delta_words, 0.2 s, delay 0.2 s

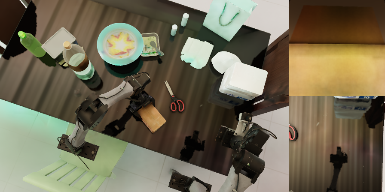R 360 936 65, 14 89 44, 96 0 -30, 92. L 15 1198 192, 44 71 -55, 77 2 63, 83. Camera 1249, 0 97 23, 100 0 0

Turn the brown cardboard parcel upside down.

R left 8 down 18 away 11 tipaway 1 ccw 3 close 42 L up 7 near 1 tipright 1 open 9
